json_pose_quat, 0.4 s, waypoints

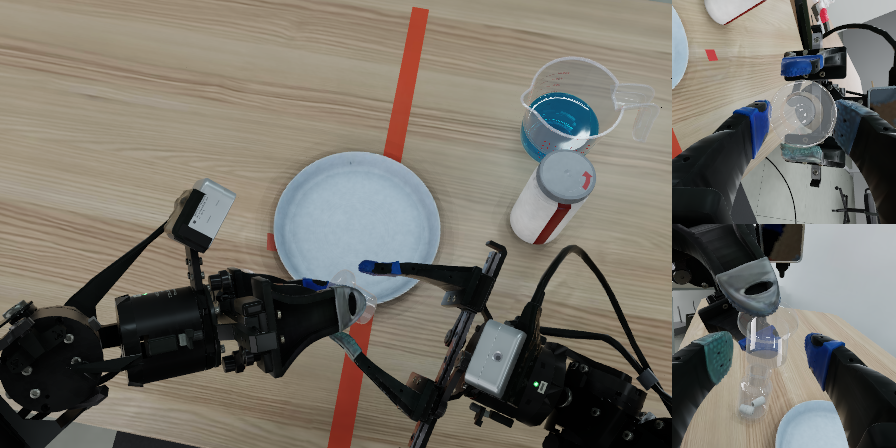R 196 -1 171, 24 95 18, 94 -28 20, 45. L 195 14 181, 41 -87 -26, -32 -41 85, 37. Camera 57 -6 656, 38 6 -92, 15 -99 0
{"right": {"position": [0.196, -0.001, 0.171], "rotation": [0.408, -0.460, -0.443, -0.653], "gripper": 0.045}, "left": {"position": [0.195, 0.014, 0.181], "rotation": [0.544, 0.795, -0.018, 0.269], "gripper": 0.037}}

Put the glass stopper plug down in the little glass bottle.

{"right": {"position": [0.191, -0.053, 0.154], "rotation": [0.360, -0.568, -0.423, -0.607], "gripper": 0.046}, "left": {"gripper": 0.025}}
